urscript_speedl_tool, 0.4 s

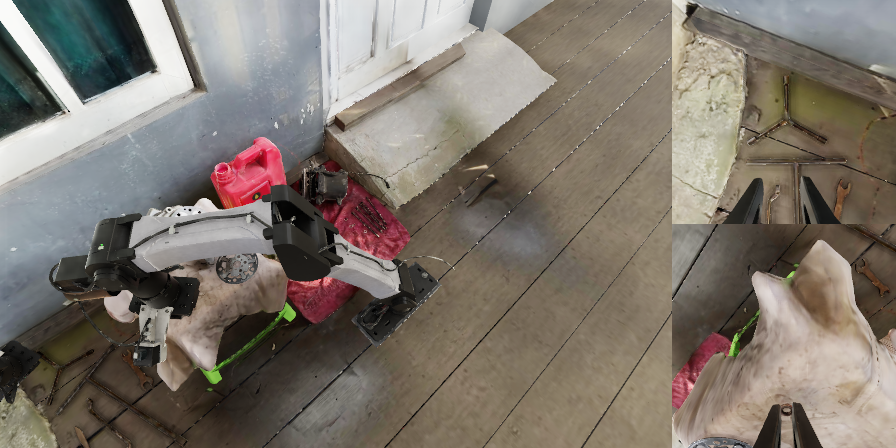R -296 670 219, 0 100 0, -100 0 7, 10. L -695 833 144, -43 88 22, 47 1 88, 29. Camera 1014, -1 85 52, 100 1 0

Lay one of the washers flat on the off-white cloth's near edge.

speedl(in_tool([-0.002, 0.003, 0.006, 0.00, 0.00, 0.00]), a=5) # right
rq_move(242) # right
speedl(in_tool([0.000, 0.000, 0.000, 0.00, 0.00, 0.00]), a=5) # left
rq_move(172) # left
